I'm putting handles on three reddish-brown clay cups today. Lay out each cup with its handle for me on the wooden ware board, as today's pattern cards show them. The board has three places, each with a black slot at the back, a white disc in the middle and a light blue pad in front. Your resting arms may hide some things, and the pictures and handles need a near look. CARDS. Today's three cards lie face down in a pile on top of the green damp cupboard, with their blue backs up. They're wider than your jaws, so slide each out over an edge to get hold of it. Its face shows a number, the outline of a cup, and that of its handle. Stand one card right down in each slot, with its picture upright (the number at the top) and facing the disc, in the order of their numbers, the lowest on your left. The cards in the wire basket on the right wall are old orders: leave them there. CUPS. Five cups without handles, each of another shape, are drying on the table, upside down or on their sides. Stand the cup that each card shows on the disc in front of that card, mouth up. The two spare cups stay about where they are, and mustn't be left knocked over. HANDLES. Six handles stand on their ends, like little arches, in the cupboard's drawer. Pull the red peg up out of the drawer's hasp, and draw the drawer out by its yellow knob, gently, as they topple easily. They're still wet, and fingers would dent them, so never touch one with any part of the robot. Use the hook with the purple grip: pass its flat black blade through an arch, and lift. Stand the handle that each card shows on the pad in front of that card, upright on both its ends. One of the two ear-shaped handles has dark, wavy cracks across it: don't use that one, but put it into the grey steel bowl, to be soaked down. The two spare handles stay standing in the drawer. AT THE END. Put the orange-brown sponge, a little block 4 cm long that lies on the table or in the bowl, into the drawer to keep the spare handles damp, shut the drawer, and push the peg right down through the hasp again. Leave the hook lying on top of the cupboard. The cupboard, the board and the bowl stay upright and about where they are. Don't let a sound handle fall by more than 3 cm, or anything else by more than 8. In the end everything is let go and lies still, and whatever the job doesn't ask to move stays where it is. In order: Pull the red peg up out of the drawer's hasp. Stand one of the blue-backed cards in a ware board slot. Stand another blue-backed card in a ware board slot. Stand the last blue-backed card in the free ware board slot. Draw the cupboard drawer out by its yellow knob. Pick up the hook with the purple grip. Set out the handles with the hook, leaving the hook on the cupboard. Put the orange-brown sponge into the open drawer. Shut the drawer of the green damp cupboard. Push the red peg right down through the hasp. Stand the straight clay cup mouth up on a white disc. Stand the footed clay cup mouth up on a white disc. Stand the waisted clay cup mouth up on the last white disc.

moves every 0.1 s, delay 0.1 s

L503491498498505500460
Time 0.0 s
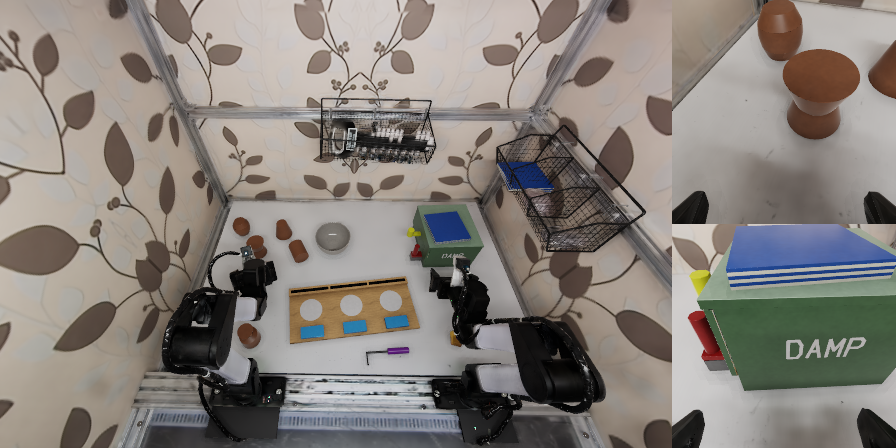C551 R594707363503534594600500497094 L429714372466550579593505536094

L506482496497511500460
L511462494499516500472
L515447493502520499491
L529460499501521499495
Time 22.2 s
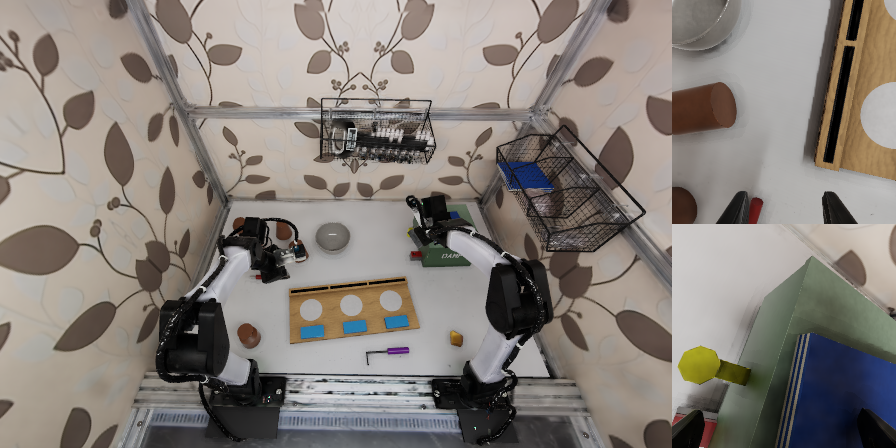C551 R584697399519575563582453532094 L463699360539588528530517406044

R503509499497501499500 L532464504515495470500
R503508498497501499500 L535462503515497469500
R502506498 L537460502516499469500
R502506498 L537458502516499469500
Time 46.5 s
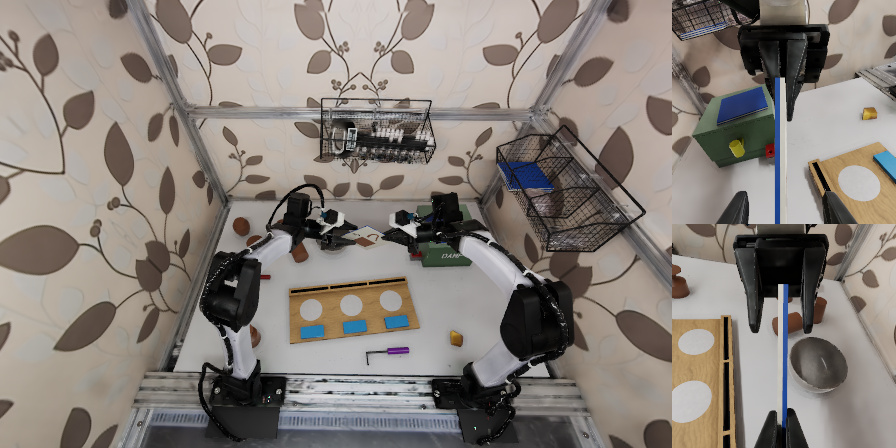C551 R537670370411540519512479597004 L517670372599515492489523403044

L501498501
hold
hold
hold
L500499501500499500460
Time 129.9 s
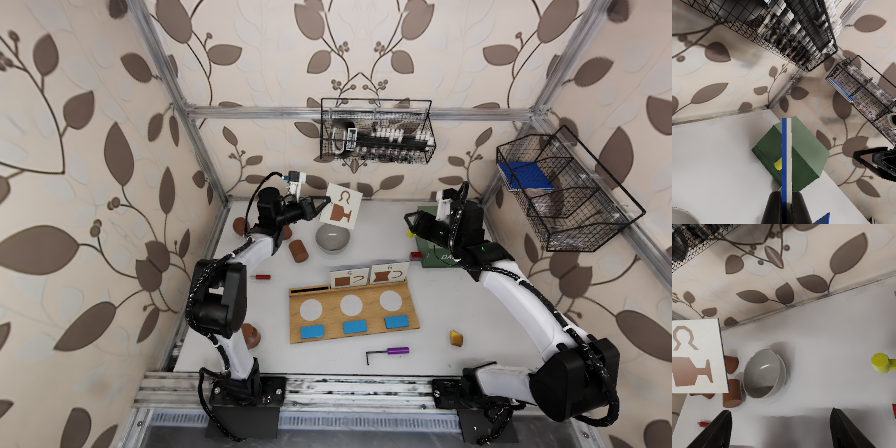C551 R560660379461548579584554509060 L497657398587506548542439433005

R525522496485495473500 L490530488501516523496
R525522495485495473500 L489532486500516523496
R525523494485495473500 L488533484499517523496
R525522494485495473500 L487534483498517523495
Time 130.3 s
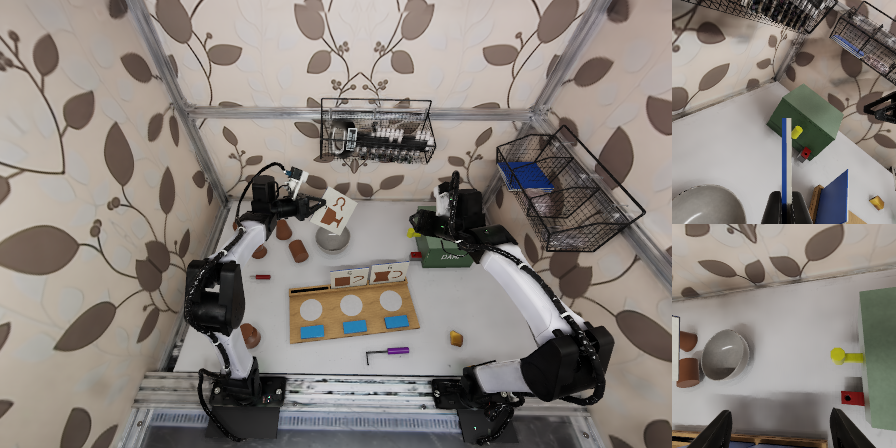C551 R565662380471563572594532510060 L493659397590522538544455422005

R521521493485494473500 L485536482498516524496
R517519492486493473500 L484538481497515526496
R515517494487495478500 L483537478497515526495
R514515495488498482500 L483536476497515526495
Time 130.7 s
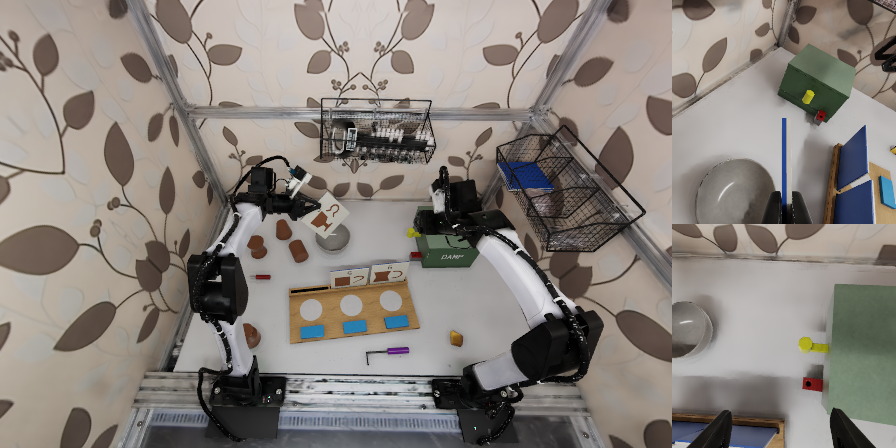C551 R569665381483575564598510514060 L489663396587540529541472413005

R511512495491500488500 L487535471497517525495
R509510494493501492500 L491534468497518525495
R507509493494501495500 L490534467497518525495
R505508495495501497500 L489533466497517525495
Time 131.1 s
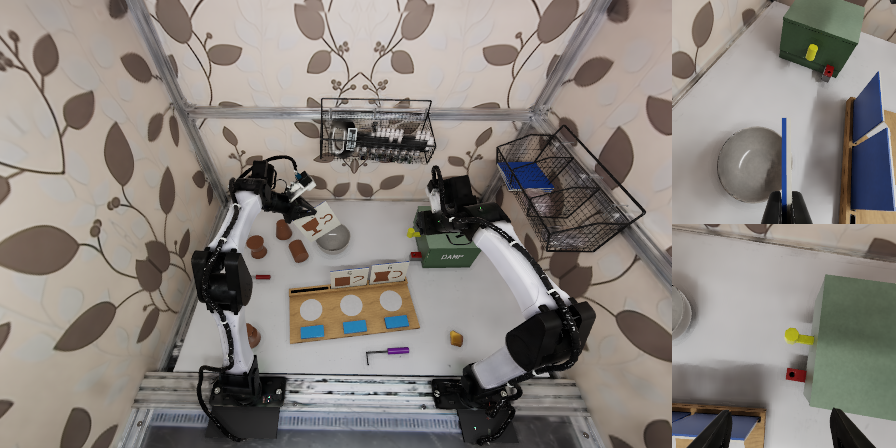C551 R571667380489580559599501516060 L485667393579558521534488407005

R504506496496501498500 L487525465499516524496
R503506497496501498500 L485516465502516524496
R503505497497501498500 L486520464503515524495
R502504498 L489524461505514523496
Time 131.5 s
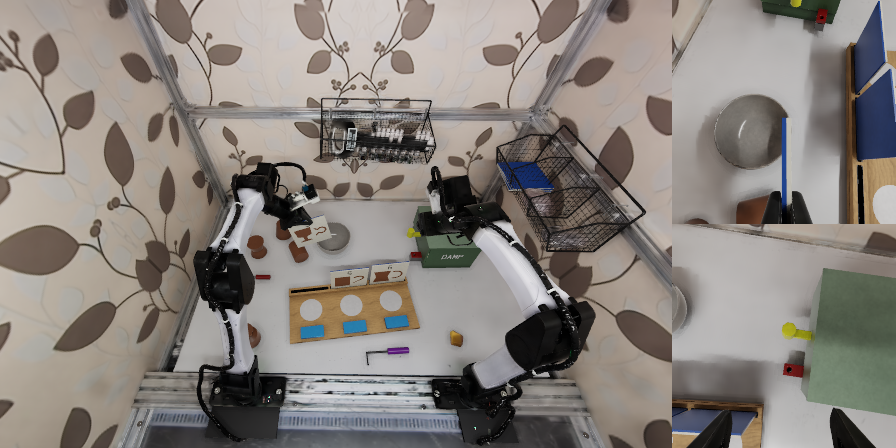C551 R572667380491581558599500516060 L482673387567573515521500402005

R501503499 L496523451502510516496
L502520447499505510495
L505516450498502505496
L504511465498500502496
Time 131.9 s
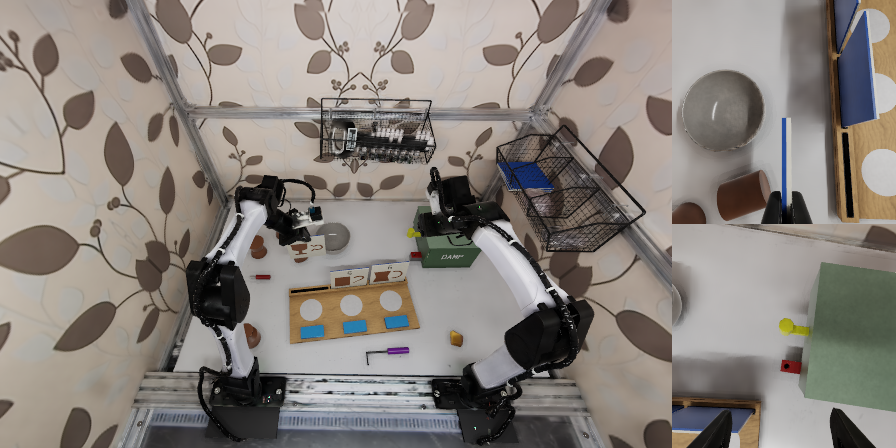C551 R572668379492582556599499515060 L482679374557581512510507401005

L504514467496499501495
L504518466495498500495
L504522461493498501495
L504518463493498501495
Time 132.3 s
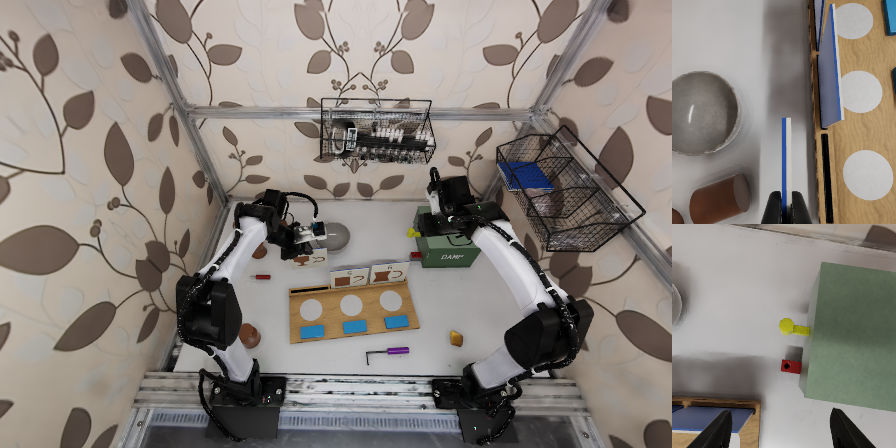C551 R572668379492582556599499515060 L483683365557581513509509401005

L503510475495498501495
L500513482494498501495
L498517486493498501495
L497521485492498502495
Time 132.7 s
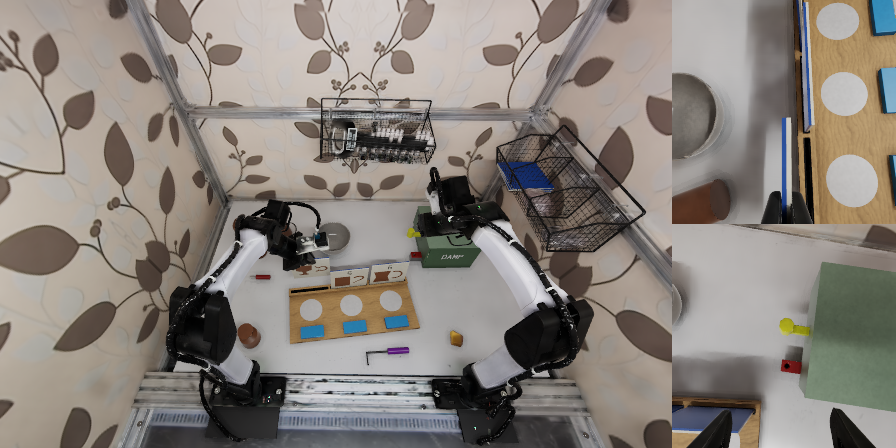C551 R572668379492582556599499515060 L485686359558581513509509401005

L497519484491498502495
L497517484492498502495
L497515485492499502495
L497516484492499502495
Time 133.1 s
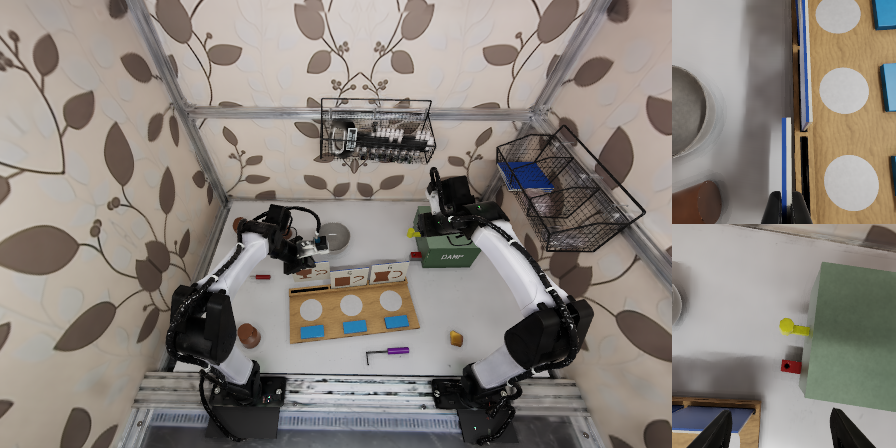C551 R572668379492582556599499515060 L485690359557581512510507401005

L497515484492499502495
L497515484492499502495
L497512484492499502495
L497509485492499502495
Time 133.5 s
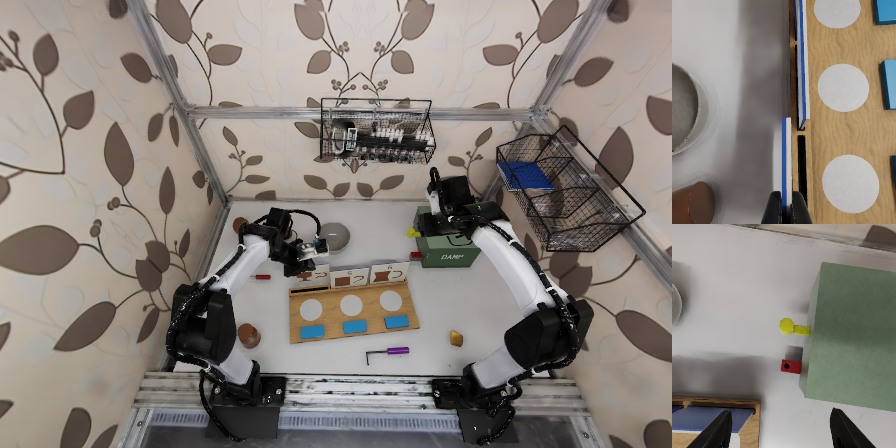C551 R572668379492582556599499515060 L485692358557581511510507401005

L497508486493499502495
L497508485492499502495
L497508485492499502495
L497507486493499502495
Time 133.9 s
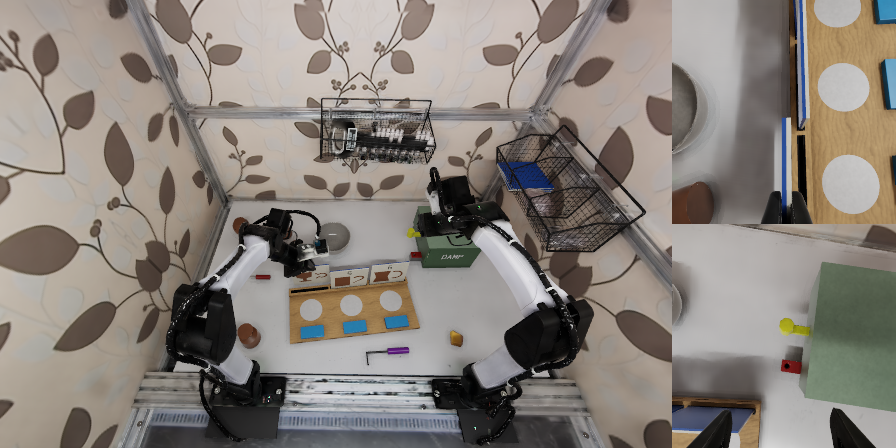C551 R572668379492582556599499515060 L485693358557581511510506401005

L497505489494499502495
L498502492496500501495
L499500496
hold
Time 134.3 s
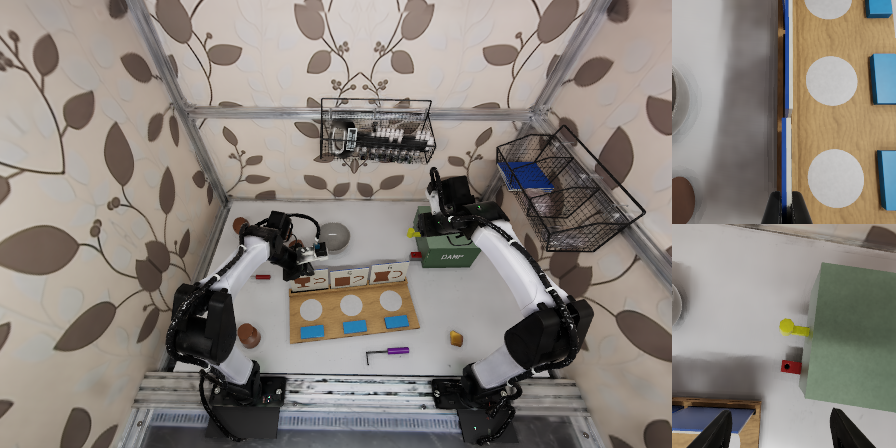C551 R572668379492582556599499515060 L484695355555583507511500401005

hold
L501498501
L501498501
L501498502
L501499502
L501499502
L501499502
L501499502
L501499502
L501499502
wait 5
L499501501
L497504500501500499495
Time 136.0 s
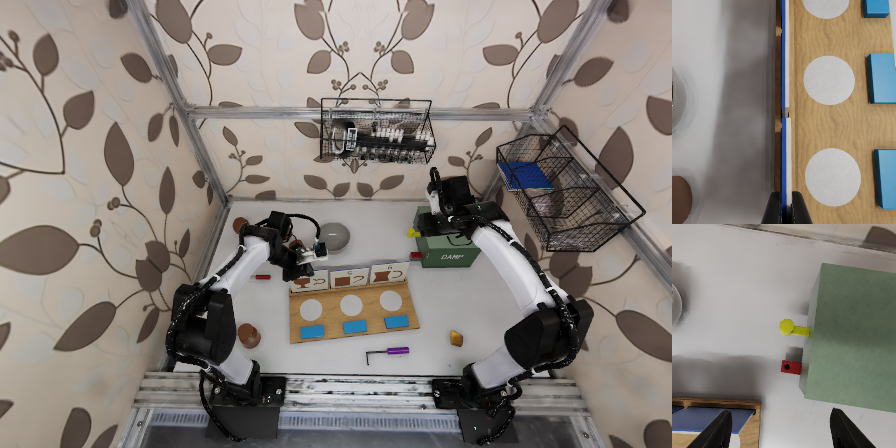C551 R572668379492582556599499515060 L484694354555583506511500401005

L497505500
L498505498
L498505496
L498506495
